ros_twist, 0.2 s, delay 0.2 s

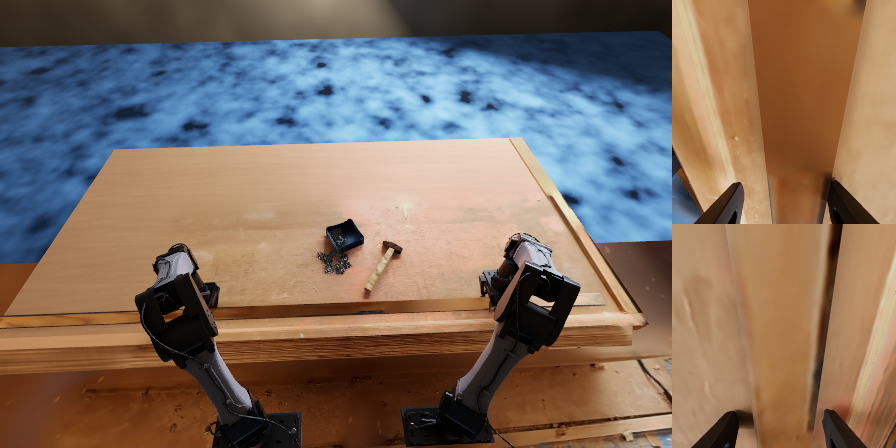R 308 -439 16, -9 3 -100, -100 -1 9, 58. L 298 403 18, -15 -5 -99, 99 -1 -15, 57. Camera -68 36 888, 62 -2 -78, -4 -100 -1

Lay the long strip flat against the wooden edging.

right_twist: {linear: {x: -0.069, y: 0.001, z: 0.004}, angular: {x: 0.00, y: 0.00, z: 0.00}}
right_gripper: {position: 0.058}
left_twist: {linear: {x: -0.048, y: -0.008, z: -0.010}, angular: {x: -0.03, y: -0.04, z: -0.01}}
left_gripper: {position: 0.058}
